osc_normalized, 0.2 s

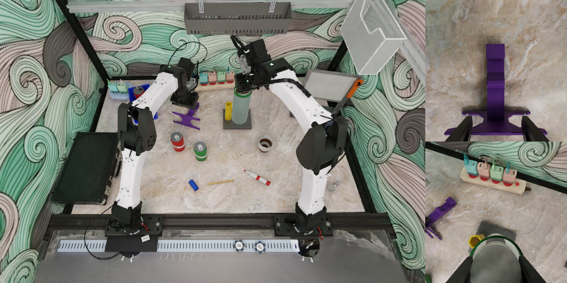R 477 -101 236, 59 22 -78, 36 -93 1, 49. L 486 126 92, 23 -9 -97, -35 -94 0, 52. Camera -157 2 876, 51 2 -86, 0 -100 -2

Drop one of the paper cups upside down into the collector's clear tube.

[-0.005, 0.004, -0.007, 0.000, -0.004, 0.000, 0.06, 0.000, 0.000, 0.000, 0.000, 0.000, 0.000, -0.09]
